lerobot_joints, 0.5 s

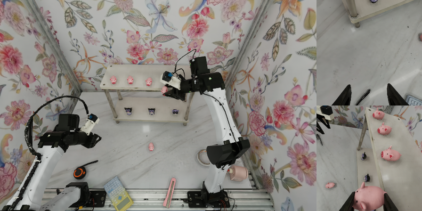R joints 13 106 131 -72 -42 -58, 386 -93 375, 33 77 -55, 93 -18 31, 40. L joints 1 58 54 -56 15 22, 249 267 177, 50 -25 -83, -43 -90 1, 55. Camera -125 -57 876, 64 0 -77, 0 -100 0
{"right_j1.pos": 13.5, "right_j2.pos": 106.0, "right_j3.pos": 130.7, "right_j4.pos": -72.1, "right_j5.pos": -41.9, "right_j6.pos": -58.1, "right_grip.pos": 43, "left_j1.pos": 0.6, "left_j2.pos": 58.2, "left_j3.pos": 54.4, "left_j4.pos": -55.7, "left_j5.pos": 15.1, "left_j6.pos": 22.3, "left_grip.pos": 59}

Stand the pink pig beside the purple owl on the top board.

{"right_j1.pos": 8.5, "right_j2.pos": 118.0, "right_j3.pos": 145.2, "right_j4.pos": -66.2, "right_j5.pos": -49.5, "right_j6.pos": -37.7, "right_grip.pos": 39, "left_j1.pos": 0.6, "left_j2.pos": 58.2, "left_j3.pos": 54.4, "left_j4.pos": -55.7, "left_j5.pos": 15.1, "left_j6.pos": 22.3, "left_grip.pos": 59}
